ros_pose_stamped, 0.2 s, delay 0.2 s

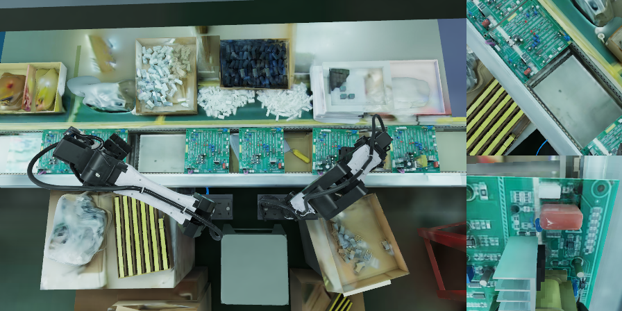R 164 -358 149, 1 3 -100, -100 6 0, 43. L 145 402 442, 32 39 -86, 76 -65 -2, 92. Camera -11 -2 1234, 19 5 -98, 0 -100 -5
right_pose: {position: {x: 0.1636, y: -0.3576, z: 0.1495}, orientation: {x: -0.685, y: 0.728, z: 0.010, w: 0.014}}
right_gripper: {position: 0.0433}
left_pose: {position: {x: 0.1449, y: 0.4021, z: 0.4419}, orientation: {x: -0.878, y: -0.401, z: -0.235, w: 0.117}}
left_gripper: {position: 0.0918}

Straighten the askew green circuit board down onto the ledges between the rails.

right_pose: {position: {x: 0.1823, y: -0.3658, z: 0.1519}, orientation: {x: -0.703, y: 0.711, z: -0.014, w: 0.020}}
right_gripper: {position: 0.0000}
left_pose: {position: {x: 0.1448, y: 0.4020, z: 0.4418}, orientation: {x: -0.877, y: -0.402, z: -0.234, w: 0.117}}
